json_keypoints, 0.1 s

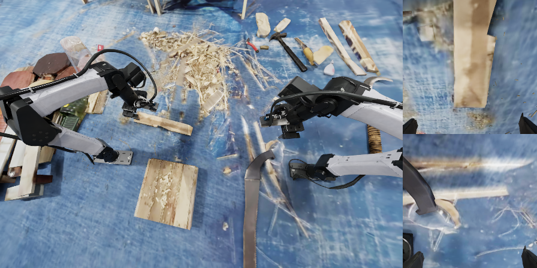R 157 -279 177, 6 10 -99, 98 18 7, 92. L 227 350 120, 0 1 -100, -99 15 0, 92. Camera -90 4 730, 33 6 -94, 8 -100 -3
{"right": {"points": [150.5, -291.3, 296.2, 102.4, -288.6, 172.9, 212.2, -269.0, 181.2]}, "left": {"points": [226.8, 348.4, 239.6, 171.7, 358.2, 119.6, 282.3, 341.7, 119.6]}}

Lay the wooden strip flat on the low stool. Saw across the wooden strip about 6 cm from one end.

{"right": {"points": [120.0, -269.4, 276.9, 73.1, -286.2, 154.3, 173.7, -237.8, 160.2]}, "left": {"points": [222.3, 345.1, 196.9, 165.2, 357.9, 78.1, 274.8, 335.8, 75.7]}}
